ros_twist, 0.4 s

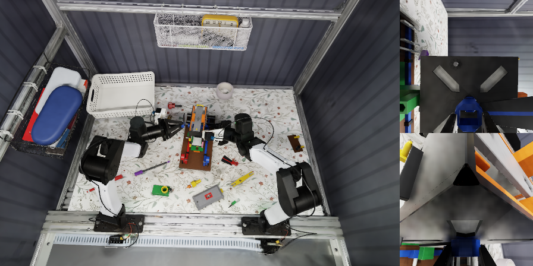R 382 -63 156, 50 77 -41, 70 -8 71, 27. L 394 69 151, 32 -95 -1, 0 -1 100, 26. Camera -100 -15 981, 48 -1 -88, 2 -100 2

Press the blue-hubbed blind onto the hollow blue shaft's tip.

right_twist: {linear: {x: 0.000, y: 0.000, z: 0.000}, angular: {x: 0.00, y: 0.00, z: 0.00}}
right_gripper: {position: 0.000}
left_twist: {linear: {x: -0.009, y: -0.023, z: 0.005}, angular: {x: 0.00, y: 0.00, z: 0.00}}
left_gripper: {position: 0.000}
